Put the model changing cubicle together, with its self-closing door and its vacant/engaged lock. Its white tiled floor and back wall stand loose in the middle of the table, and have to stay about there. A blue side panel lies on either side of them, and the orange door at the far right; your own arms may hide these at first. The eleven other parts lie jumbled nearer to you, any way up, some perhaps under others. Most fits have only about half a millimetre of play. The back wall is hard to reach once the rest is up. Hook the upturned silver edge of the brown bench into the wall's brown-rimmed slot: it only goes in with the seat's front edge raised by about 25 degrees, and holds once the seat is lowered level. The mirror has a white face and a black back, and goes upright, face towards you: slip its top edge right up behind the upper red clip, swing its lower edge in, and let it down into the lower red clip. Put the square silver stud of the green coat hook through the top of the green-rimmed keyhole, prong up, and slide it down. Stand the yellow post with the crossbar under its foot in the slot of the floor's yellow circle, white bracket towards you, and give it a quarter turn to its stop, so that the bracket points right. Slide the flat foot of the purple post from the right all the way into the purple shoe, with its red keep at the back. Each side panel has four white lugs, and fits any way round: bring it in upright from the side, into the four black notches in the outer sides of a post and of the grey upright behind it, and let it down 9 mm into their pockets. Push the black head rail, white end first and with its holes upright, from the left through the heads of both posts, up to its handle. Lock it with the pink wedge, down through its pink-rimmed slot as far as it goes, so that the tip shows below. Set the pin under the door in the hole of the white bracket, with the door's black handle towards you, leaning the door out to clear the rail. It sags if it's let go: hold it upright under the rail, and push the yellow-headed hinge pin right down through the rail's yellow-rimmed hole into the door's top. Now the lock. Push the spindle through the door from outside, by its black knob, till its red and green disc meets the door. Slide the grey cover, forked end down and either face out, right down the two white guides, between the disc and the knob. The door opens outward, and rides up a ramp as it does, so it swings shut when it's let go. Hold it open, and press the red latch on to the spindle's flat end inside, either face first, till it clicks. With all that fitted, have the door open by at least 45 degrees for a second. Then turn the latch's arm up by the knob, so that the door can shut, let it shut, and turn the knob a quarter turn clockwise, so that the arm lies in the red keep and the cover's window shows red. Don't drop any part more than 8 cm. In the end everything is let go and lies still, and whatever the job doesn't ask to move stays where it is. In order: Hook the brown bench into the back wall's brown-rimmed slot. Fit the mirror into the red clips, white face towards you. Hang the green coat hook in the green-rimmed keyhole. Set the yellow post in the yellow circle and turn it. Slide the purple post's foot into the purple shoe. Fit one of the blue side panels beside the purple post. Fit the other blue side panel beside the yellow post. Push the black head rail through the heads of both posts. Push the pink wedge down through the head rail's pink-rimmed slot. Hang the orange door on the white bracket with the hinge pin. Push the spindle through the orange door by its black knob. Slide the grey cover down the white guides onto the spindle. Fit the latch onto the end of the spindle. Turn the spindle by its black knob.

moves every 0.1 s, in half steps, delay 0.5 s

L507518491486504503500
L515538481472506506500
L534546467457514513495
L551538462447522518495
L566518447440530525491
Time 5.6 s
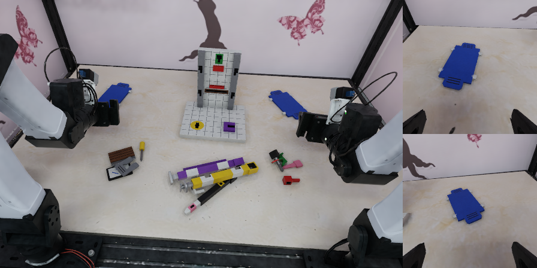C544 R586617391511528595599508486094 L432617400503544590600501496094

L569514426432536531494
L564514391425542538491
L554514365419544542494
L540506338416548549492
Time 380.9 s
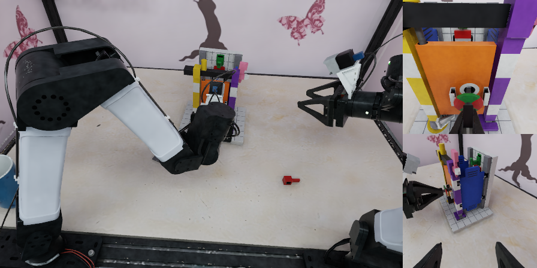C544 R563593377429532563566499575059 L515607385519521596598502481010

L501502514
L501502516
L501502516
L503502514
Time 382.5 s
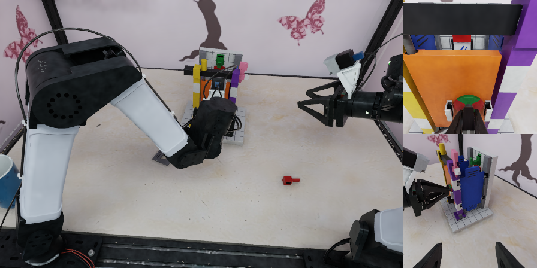C544 R563593377429532563566499575059 L516606390518520596598502482018

L490500481500498498500
L487496465
L480492451502496498500
L483480439502496496500
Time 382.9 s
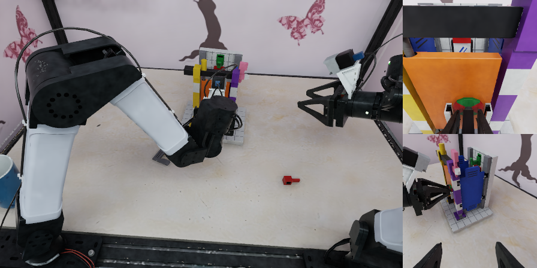C544 R563593377429532563566499575059 L516606390517521596598502482022

L487470439503498492500
L487472459503496492500
L484482479502494494500
L483490491502494496500
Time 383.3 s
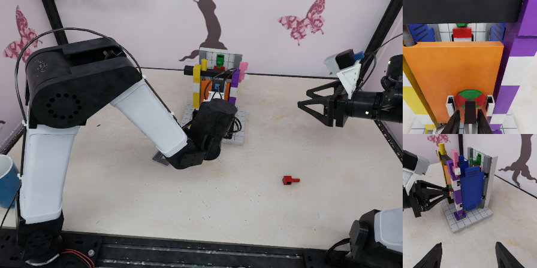C544 R563593377429532563566499575059 L515609388517522596598505481022

L482492495502494496500
L484490495502494496500
L486488495502494494500
L490486497502496494500
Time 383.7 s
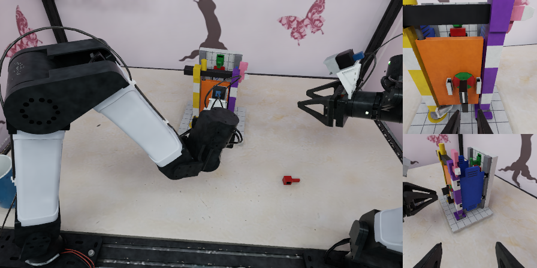C544 R563593377429532563566499575059 L516606380520522596598504479022

L494490498
L496498498
hold
hold
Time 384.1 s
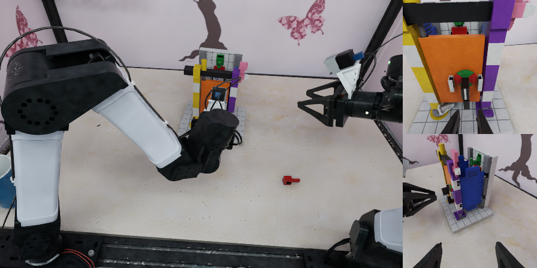C544 R563593377429532563566499575059 L515606379519522596598505480022

hold
hold
hold
L500512496490502499500
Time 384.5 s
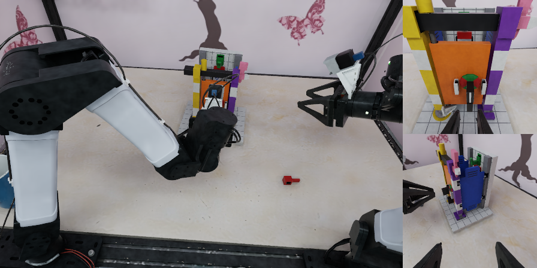C544 R563593377429532563566499575059 L513605379517521596598502482022

L497526492482502499500
L491532485465502495508
L484536477453502490508
L471534468438496483513
L459532465428488477509
L439538459418476474515
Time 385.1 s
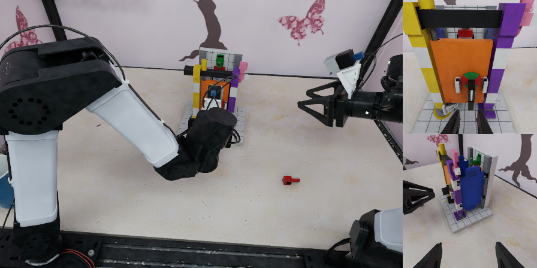C544 R563593377429532563566499575059 L513606379517522596598502482022

L420548450410466475510
L405558441402454477516
L397562436396442478511
L399562438394430478515
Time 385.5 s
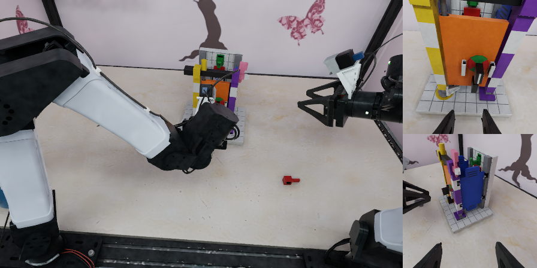C544 R563593377429532563566499575059 L510608376519540590598492483035

L403560439394422478509
L413556445398416480509
L424560450400414482500
L436558457409422487500
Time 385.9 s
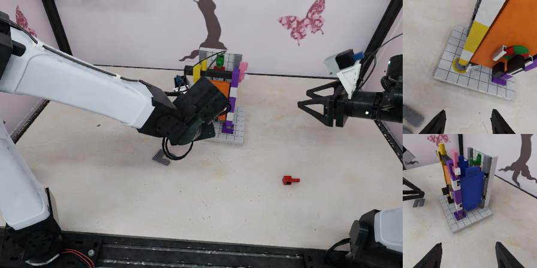C544 R563593377429532563566499575059 L499610373514569571596473507054

L449548462419430488500
L466534473441450493500
L476524480458464495500
L486516479472480498500
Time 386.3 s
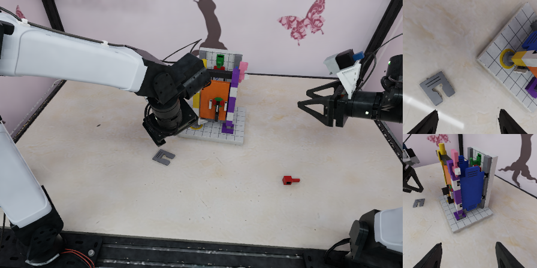C544 R563593377429532563566499575059 L485615372505592539579473555069

L492512479478490500500
L494510478482494501500
L494510480482496503500
L492510481484496505500
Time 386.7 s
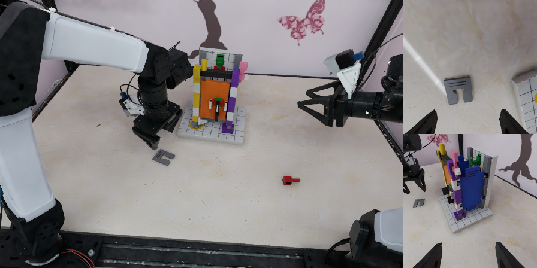C544 R563593377429532563566499575059 L477621372504599511553489584070

L493508483484498505500
L493508485486498505500
L493506488490498503500
L495502492
